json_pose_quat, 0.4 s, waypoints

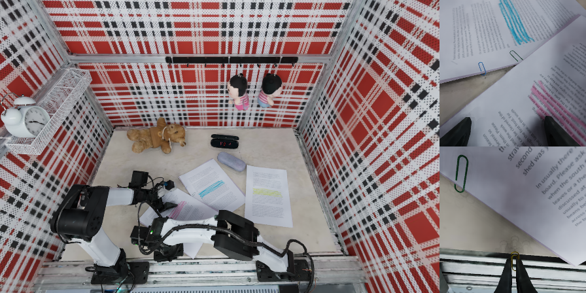R 55 118 24, -9 -1 -100, 17 -99 0, 7. L 300 150 16, 24 -73 -64, -95 -30 -1, 80. Camera -112 -52 899, 63 -2 -78, -2 -100 1
{"right": {"position": [0.055, 0.118, 0.024], "rotation": [0.002, 0.995, 0.084, -0.047], "gripper": 0.007}, "left": {"position": [0.300, 0.150, 0.016], "rotation": [0.248, 0.728, -0.538, 0.345], "gripper": 0.080}}

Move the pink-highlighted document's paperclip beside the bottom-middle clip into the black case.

{"right": {"position": [0.059, 0.121, 0.028], "rotation": [-0.007, 0.996, 0.080, -0.038], "gripper": 0.005}, "left": {"position": [0.296, 0.157, 0.005], "rotation": [0.233, 0.743, -0.538, 0.324]}}
